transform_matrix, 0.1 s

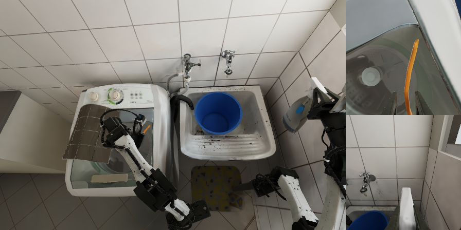R 221 -328 729, 94 -34 0, -34 -94 0, 18. L 411 329 437, 32 -25 -91, -68 -73 -4, 25. Camera 68 187 1217, 45 -6 -89, -32 -94 -10
right matrix: 0.001 -0.340 0.940 0.221 -0.005 -0.940 -0.340 -0.328 1.000 -0.004 -0.002 0.729; gripper: 0.018
left matrix: 0.657 -0.683 0.318 0.411 -0.637 -0.729 -0.251 0.329 0.403 -0.038 -0.914 0.437; gripper: 0.025

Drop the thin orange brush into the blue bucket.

right matrix: 0.001 -0.340 0.941 0.221 -0.005 -0.941 -0.340 -0.328 1.000 -0.004 -0.003 0.729; gripper: 0.001
left matrix: 0.657 -0.687 0.309 0.410 -0.643 -0.726 -0.246 0.334 0.393 -0.037 -0.919 0.431; gripper: 0.026
